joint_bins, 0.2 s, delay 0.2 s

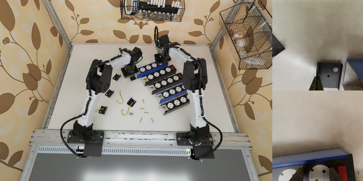R joints 18 136 115 -44 0 0, 533 -132 59, 39 13 -91, 31 -95 0, 40. L joints -31 135 111 -60 -7 -56, 420 77 27, 13 6 -99, 43 -90 1, 2. Camera -184 17 884, 50 1 -87, 2 -100 0

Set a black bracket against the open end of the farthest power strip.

128 128 128 128 128 128 107 128 128 128 128 128 128 0
